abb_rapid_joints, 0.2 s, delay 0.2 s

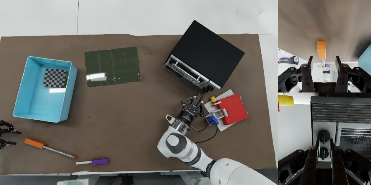R joints 1 18 34 -142 -110 88 -26, 546 -310 96, 79 -61 -1, 61 79 -3, 22. L joints 22 19 19 -111 -21 84 -18, 346 637 65, -28 -67 -68, 94 -34 -5, 51. Camera 458 19 877, 14 -1 -99, -1 -100 1
T_ROB_R: MoveAbsJ [1.3,17.8,33.9,-142.2,-110.1,88.1,-25.8], vmax, fine, tool0;
T_ROB_R: g_MoveTo 21.6;
T_ROB_L: MoveAbsJ [22.2,18.9,19.4,-110.7,-21.1,83.5,-17.5], vmax, fine, tool0;
T_ROB_L: g_MoveTo 50.7;

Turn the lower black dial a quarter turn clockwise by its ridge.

T_ROB_R: MoveAbsJ [1.9,18.0,34.5,-143.1,-109.7,86.8,-23.3], vmax, fine, tool0;
T_ROB_R: g_MoveTo 21.8;
T_ROB_L: g_MoveTo 50.4;
